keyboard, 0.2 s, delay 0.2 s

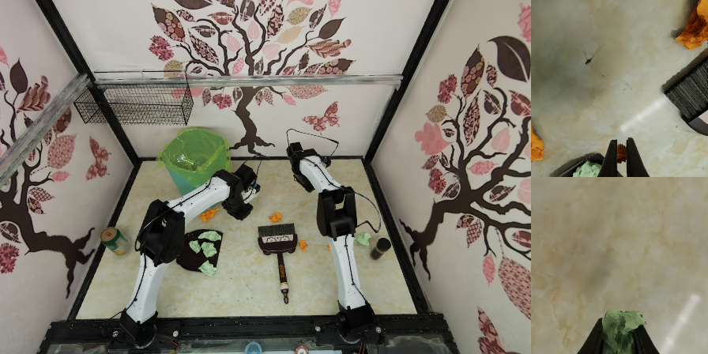R 195 825 648, 39 88 25, 56 -1 -83, 27. L -95 830 505, 9 99 10, 77 0 -64, 8. Camera 901, 0 76 65, 100 0 0

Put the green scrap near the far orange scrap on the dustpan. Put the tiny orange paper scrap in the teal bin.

R> a42 r7 s20 k3 q16 j3 x7 L> a5 r67 w19 i9 e2 l3 x8
